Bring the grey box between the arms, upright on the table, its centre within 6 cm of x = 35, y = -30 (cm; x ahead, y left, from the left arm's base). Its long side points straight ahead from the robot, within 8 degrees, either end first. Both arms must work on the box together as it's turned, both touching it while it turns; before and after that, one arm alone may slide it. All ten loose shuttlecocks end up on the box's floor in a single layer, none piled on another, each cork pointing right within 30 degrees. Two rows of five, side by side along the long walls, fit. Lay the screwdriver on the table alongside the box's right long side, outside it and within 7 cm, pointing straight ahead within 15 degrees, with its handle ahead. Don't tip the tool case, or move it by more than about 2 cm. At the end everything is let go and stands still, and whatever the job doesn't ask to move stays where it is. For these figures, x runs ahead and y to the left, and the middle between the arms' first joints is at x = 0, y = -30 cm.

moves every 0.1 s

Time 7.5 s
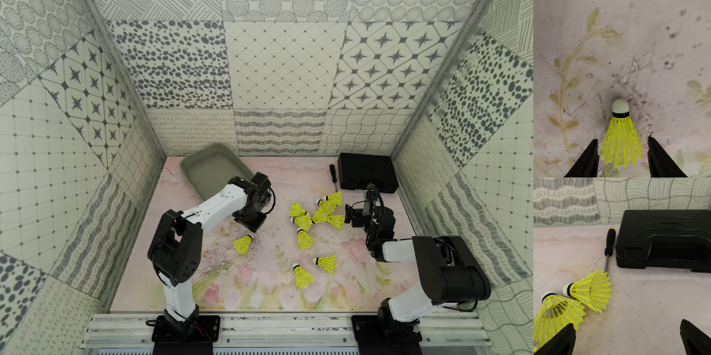C550 R593700381498540592600501501092 L488699355503600506582501443043

L500499493496502501500
L499499493496502501500
L500500494497502501500
L500500495
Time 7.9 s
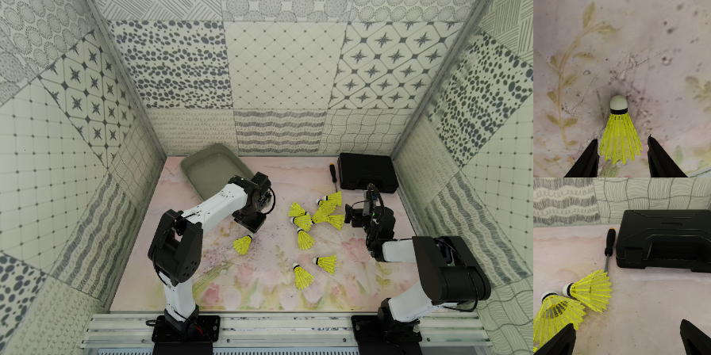C550 R593700381498540592600501501092 L488698354502600503582500442043

L500501497
hold
hold
hold
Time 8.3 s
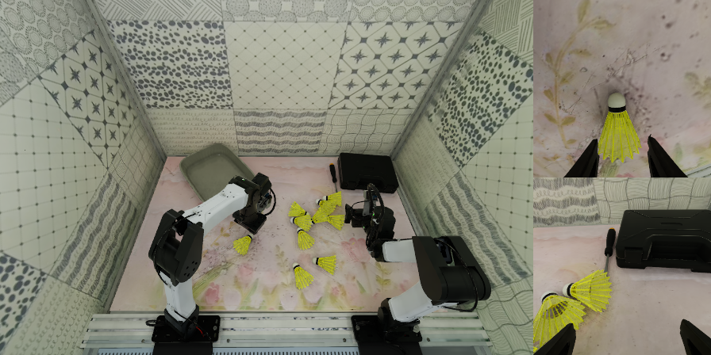C550 R593700381498540592600501501092 L488699353502600502581500441043

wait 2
L498514504500498500500
L496527507500496500500
L495532507500495500500
L496535504500496500500
L496531505501496500500
